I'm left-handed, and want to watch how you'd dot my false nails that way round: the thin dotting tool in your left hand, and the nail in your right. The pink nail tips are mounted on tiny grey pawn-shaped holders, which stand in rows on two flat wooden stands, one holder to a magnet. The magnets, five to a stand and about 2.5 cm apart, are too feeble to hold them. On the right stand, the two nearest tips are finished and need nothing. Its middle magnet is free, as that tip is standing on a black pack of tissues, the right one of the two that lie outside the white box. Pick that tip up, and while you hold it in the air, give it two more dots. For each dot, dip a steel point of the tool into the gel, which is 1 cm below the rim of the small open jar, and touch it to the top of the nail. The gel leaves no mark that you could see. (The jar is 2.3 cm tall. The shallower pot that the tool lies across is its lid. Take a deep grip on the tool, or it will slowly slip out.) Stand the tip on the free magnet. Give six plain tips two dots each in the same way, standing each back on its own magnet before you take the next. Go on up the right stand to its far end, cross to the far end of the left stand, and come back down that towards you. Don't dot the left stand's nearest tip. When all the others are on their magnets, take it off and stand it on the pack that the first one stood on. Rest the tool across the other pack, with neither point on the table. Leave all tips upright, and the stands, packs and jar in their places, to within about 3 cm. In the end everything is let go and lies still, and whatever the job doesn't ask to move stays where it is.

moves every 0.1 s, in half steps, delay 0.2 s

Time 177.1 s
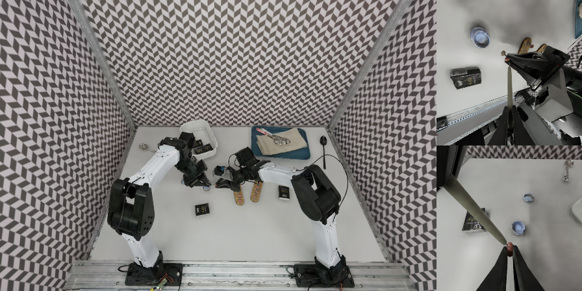C551 R496708360420560493493502600010 L490687350560579484577450541008

L499514502493500503493
L499512502
L500510500
L498504499
L498504499
L497504498
L497504498
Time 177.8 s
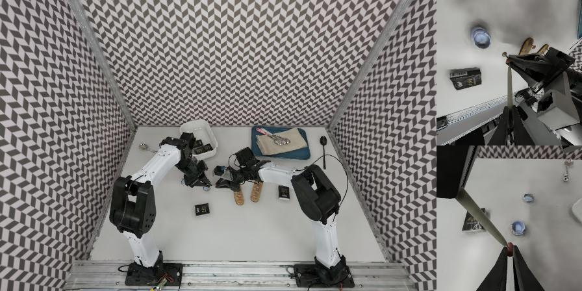C551 R496709360420560493493502600010 L490689351559579483577451542008

L498502499
L498504499
L498502499
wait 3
L501494496503500499493
L503486492506502499493
R509498501 L498480496508500498493
R518496502 L494474498510498499493
R536484504 L482476509509492497493
R552470505 L470478516509488497493
R576464512503498492500 L460484524507484497493
R592460513506496487500 L452492528504482498493
